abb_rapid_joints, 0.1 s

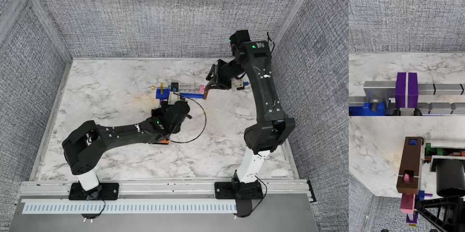R joints 8 107 122 -89 -31 108, 362 -166 280, 17 53 -83, -98 13 -12, 35. L joints -59 103 67 15 -53 -19, 358 -36 215, 98 -7 -21, -7 -100 3, 12. Camera -144 -15 923, 48 -2 -87, -1 -100 2
T_ROB_R: MoveAbsJ [8.2,106.9,122.2,-89.1,-30.7,107.8], vmax, fine, tool0;
T_ROB_R: g_MoveTo 35.1;
T_ROB_L: MoveAbsJ [-58.9,103.4,67.1,15.4,-53.5,-18.7], vmax, fine, tool0;
T_ROB_L: g_MoveTo 11.8;

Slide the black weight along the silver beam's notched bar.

T_ROB_R: g_MoveTo 34.3;
T_ROB_L: MoveAbsJ [-58.9,103.4,67.1,15.3,-53.5,-18.9], vmax, fine, tool0;
T_ROB_L: g_MoveTo 9.0;
